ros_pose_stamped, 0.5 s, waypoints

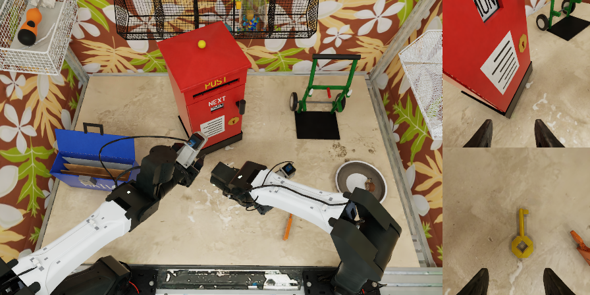R 243 -111 74, 31 -39 -87, -82 -57 -4, 55. L 321 94 180, 75 -43 -50, -59 -77 -22, 45. Camera -5 10 855, 45 2 -89, 1 -100 -2
right_pose: {position: {x: 0.2430, y: -0.1114, z: 0.0741}, orientation: {x: 0.854, y: -0.451, z: 0.238, w: 0.103}}
right_gripper: {position: 0.0552}
left_pose: {position: {x: 0.3213, y: 0.0936, z: 0.1798}, orientation: {x: 0.801, y: -0.329, z: 0.495, w: 0.067}}
left_gripper: {position: 0.0454}

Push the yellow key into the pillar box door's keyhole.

right_pose: {position: {x: 0.2454, y: -0.1227, z: 0.0788}, orientation: {x: 0.848, y: -0.443, z: 0.258, w: 0.132}}
right_gripper: {position: 0.0553}
left_pose: {position: {x: 0.3208, y: 0.0931, z: 0.1800}, orientation: {x: 0.801, y: -0.327, z: 0.496, w: 0.070}}
left_gripper: {position: 0.0451}
